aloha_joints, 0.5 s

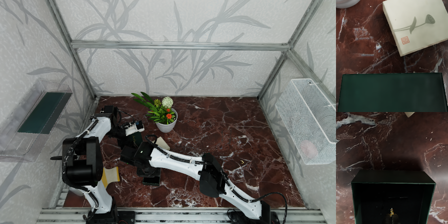R joints 69 146 137 -81 8 73, 191 145 56, 12 -6 -99, -5 -100 5, 3. L joints 5 101 70 -50 31 74, 348 244 93, 16 -51 -85, -95 -31 1, 84. Camera -114 75 885, 63 -1 -77, 0 -100 1
[0.083, 1.768, 1.218, -0.879, 0.536, 1.288, 0.88, 1.211, 2.544, 2.385, -1.410, 0.140, 1.270, 0.03]

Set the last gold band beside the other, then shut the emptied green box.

[0.083, 1.768, 1.218, -0.879, 0.536, 1.288, 0.87, 1.212, 2.506, 2.410, -1.411, 0.144, 1.270, 0.00]
